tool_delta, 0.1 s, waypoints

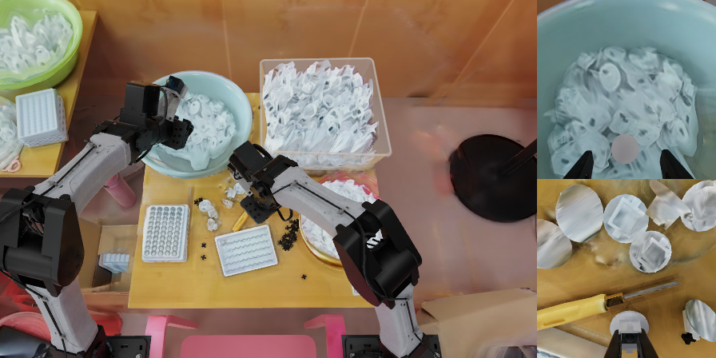R 0 898 319, -10 99 10, 75 0 67, 14. L -200 824 503, 27 77 58, 91 0 -42, 54. Camera 927, 1 92 40, 100 -2 0

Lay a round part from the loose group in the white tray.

R503496459501503500493 L510494456499499499502
